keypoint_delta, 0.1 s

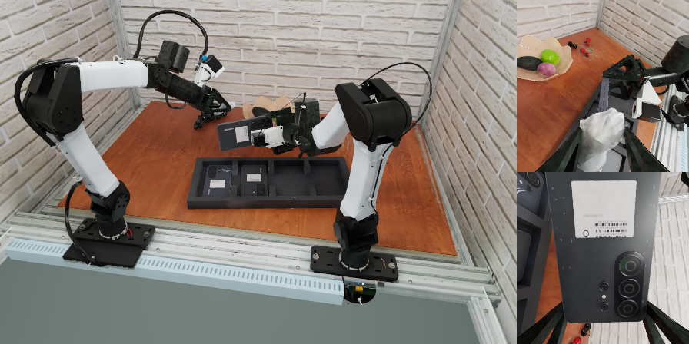R 35 544 967, -56 28 78, -10 -96 27, 78. L -97 460 940, 82 51 24, 43 -28 -86, 49. Camera 701, 0 59 81, 100 0 0

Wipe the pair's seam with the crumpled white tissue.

R500498502496459511505537489 L501498501481511539518487465
